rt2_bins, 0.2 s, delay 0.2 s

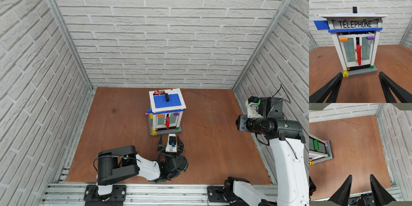R 247 -340 292, 56 -8 -83, -15 -99 0, 40. L 238 -15 148, 99 -1 -10, -2 -100 -2, 80. Camera -121 68 897, 62 0 -78, 1 -100 1

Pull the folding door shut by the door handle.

0 128 128 128 128 128 128 140 121 127 132 126 128 126 23
